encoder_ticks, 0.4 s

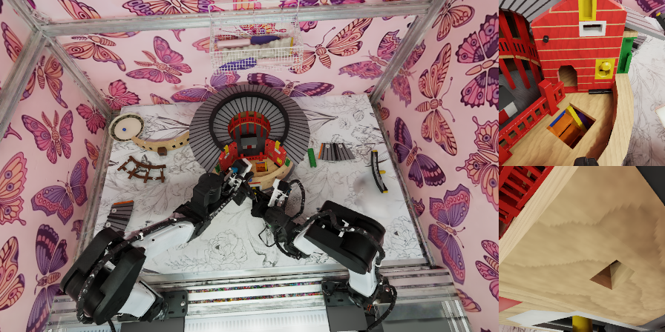R joints 51 116 29 66 25 56, 322 -25 50, 86 38 -33, 4 -71 -71, 15. L joints -38 97 42 35 12 6, 345 -8 149, 60 -73 -33, -77 -64 -1, 0. Camera 25 7 869, 44 -2 -90, -6 -100 -1
2625,3363,2382,2801,2331,2689,15,1615,3149,2524,2448,2180,2114,0

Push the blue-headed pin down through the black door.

2624,3367,2382,2807,2325,2686,20,1615,3149,2524,2448,2180,2114,0
